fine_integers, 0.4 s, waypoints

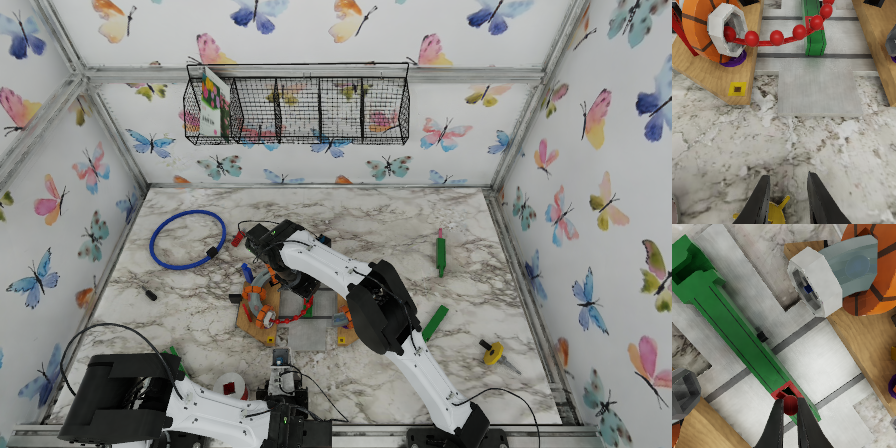R 333 8 68, 18 -22 -96, -59 -81 8, 12. L 128 45 39, 78 0 -62, 0 -100 1, 29. Camera -122 -60 883, 63 0 -78, 0 -100 0
33280,784,6768,28201,-9021,3557,1235,12838,4482,3898,28267,66,13620,2863

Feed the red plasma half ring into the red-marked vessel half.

32479,981,6768,27382,-10406,2934,1000,12802,4539,3939,28248,-16,13628,2898
